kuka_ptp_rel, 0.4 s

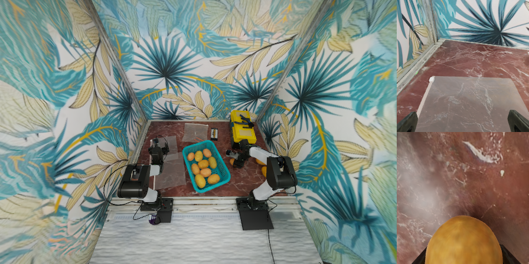R joints 3 94 51 -42 -11 -56, 274 -252 28, 6 20 -98, 88 -48 -5, 63. L joints 0 86 21 48 -15 -5, 385 347 119, 92 25 -30, 26 -96 -1, 93. Camera -107 58 905, 62 -2 -78, -1 -100 2

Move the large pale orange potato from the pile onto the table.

R: PTP_REL {A1 0.22, A2 0.10, A3 -0.11, A4 0.48, A5 0.30, A6 0.40}
R: GRIP(84.0)
